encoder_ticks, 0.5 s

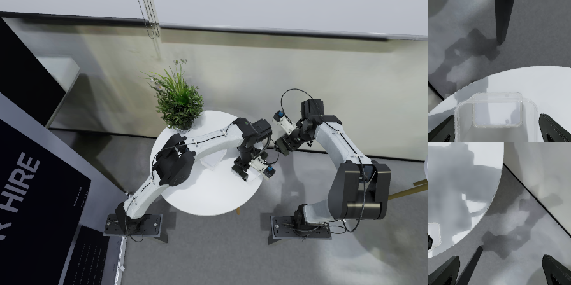R joints 0 84 57 -46 -16 -40, 308 -267 101, 29 27 -92, 66 -75 -1, 92. L joints -58 139 121 -68 23 76, 200 -142 47, -29 -27 -92, -70 72 2, 88. Camera -132 -14 886, 48 3 -87, 2 -100 -2
2043,3006,2700,1523,1870,1597,92,1386,3630,3427,1279,2312,2916,88

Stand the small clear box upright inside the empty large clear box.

2043,3006,2700,1523,1870,1597,92,1386,3629,3417,1286,2314,2915,88
